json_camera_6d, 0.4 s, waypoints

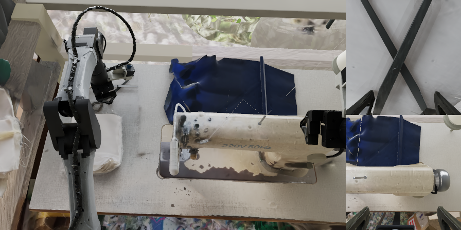R 315 22 548, 2 -6 100, 100 3 -2, 93. L -232 -81 929, 0 42 91, 40 83 -38, 84. Camera 822, 0 -42 -91
{"right": {"position": [0.315, 0.022, 0.548], "rotation": [0.030, -0.998, -0.056, 0.999, 0.031, -0.022], "gripper": 0.093}, "left": {"position": [-0.232, -0.081, 0.929], "rotation": [0.917, -0.362, 0.168, 0.399, 0.832, -0.385], "gripper": 0.084}}

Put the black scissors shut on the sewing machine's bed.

{"right": {"position": [0.315, 0.022, 0.548], "rotation": [0.030, -0.998, -0.056, 0.999, 0.031, -0.022], "gripper": 0.093}, "left": {"position": [-0.235, -0.082, 0.934], "rotation": [0.910, -0.375, 0.178, 0.415, 0.831, -0.370], "gripper": 0.070}}
